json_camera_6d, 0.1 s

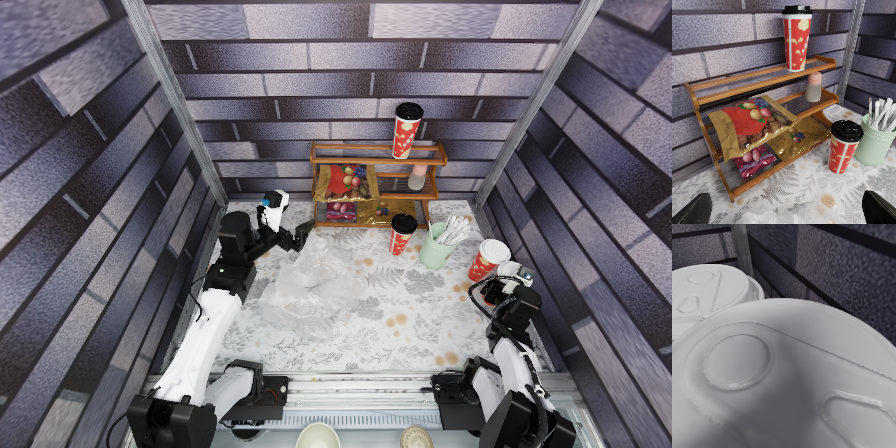R 524 184 829, 49 -37 79, 85 40 -33, 78. L -101 -23 702, 61 -52 60, 79 47 -39, 95. Camera 899, 0 -64 -77
{"right": {"position": [0.524, 0.184, 0.829], "rotation": [0.194, -0.835, -0.516, 0.852, 0.404, -0.332], "gripper": 0.078}, "left": {"position": [-0.101, -0.023, 0.702], "rotation": [0.080, -0.712, -0.698, 0.789, 0.473, -0.392], "gripper": 0.095}}

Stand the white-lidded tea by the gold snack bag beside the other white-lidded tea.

{"right": {"position": [0.522, 0.186, 0.834], "rotation": [0.168, -0.826, -0.537, 0.870, 0.381, -0.314], "gripper": 0.076}, "left": {"position": [-0.101, -0.023, 0.702], "rotation": [0.079, -0.712, -0.698, 0.788, 0.473, -0.394], "gripper": 0.095}}
